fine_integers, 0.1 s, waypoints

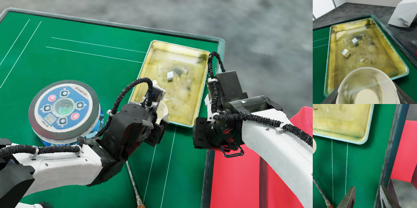R 293 -63 87, 17 23 -96, 17 -96 -20, 38. L 343 73 97, 85 -25 -46, -31 -95 -6, 65. Camera -4 -3 720, 51 11 -85, 22 -98 1
29291,-6344,8747,-28995,-2202,-2749,3769,34324,7295,9725,25552,-4462,15633,6461

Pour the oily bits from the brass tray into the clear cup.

33973,-5887,9607,-28167,-1635,-2484,3634,31783,5124,12124,23964,-4035,16759,4956
